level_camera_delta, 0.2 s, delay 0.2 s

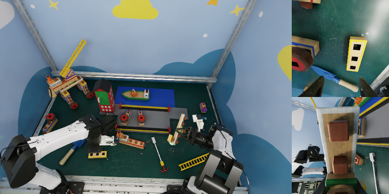R 188 717 355, -86 22 45, 33 93 17, 31. L -235 813 315, -18 98 7, 10 9 -99, 58. Camera 901, 3 78 62, 100 -3 0

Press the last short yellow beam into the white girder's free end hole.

R502496503502500500469 L481520477489503511501
